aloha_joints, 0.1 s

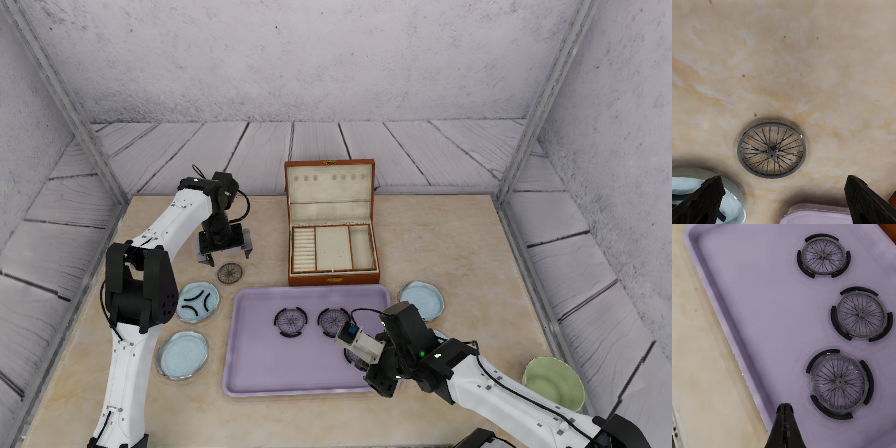R joints 35 62 29 -23 -18 -24, 190 -112 81, 26 55 -79, 90 -44 -1, 0. L joints -12 141 129 -75 2 -26, 479 203 55, 4 -3 -100, 25 -97 4, 84. Camera -120 -51 869, 66 -2 -75, -1 -100 1
[-0.203, 2.466, 2.255, -1.312, 0.028, -0.456, 0.91, 0.606, 1.079, 0.502, -0.397, -0.321, -0.424, 0.00]

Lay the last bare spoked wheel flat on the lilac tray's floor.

[-0.203, 2.489, 2.233, -1.325, 0.012, -0.455, 0.91, 0.611, 1.070, 0.495, -0.390, -0.319, -0.421, 0.00]
